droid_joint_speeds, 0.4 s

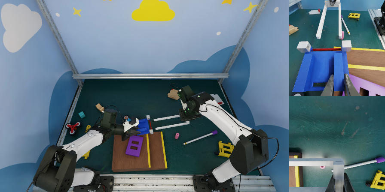R joints 26 90 78 -66 9 15, 304 -192 162, 25 -6 -97, 14 -99 10, 15. L joints -20 75 33 -3 51 39, 241 80 129, 15 -88 -45, -99 -17 0, 15. Camera -126 36 892, 63 1 -78, 0 -100 -1

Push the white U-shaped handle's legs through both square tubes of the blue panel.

[0.11, 0.08, 0.06, -0.01, 0.03, 0.09, 1.00, 0.00, 0.00, 0.00, 0.00, 0.00, 0.00, 1.00]
